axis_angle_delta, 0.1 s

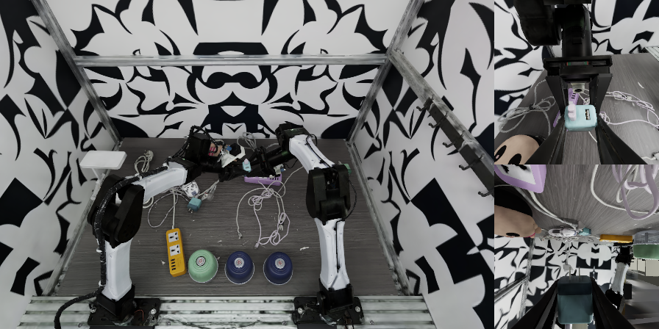R 434 -68 159, -10 86 -51, -98 -18 -10, 41. L 429 -50 180, 19 -90 -39, -98 -16 -12, 40. Camera -124 -55 883, 63 -1 -78, -1 -100 1

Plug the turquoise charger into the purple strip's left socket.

right position: -1.1 -0.2 -1.0; rotation: 0.01 1.00 -0.06 9.7; gripper: 2.5
left position: -0.4 0.1 -0.2; rotation: -0.14 0.99 0.06 8.7; gripper: 2.5
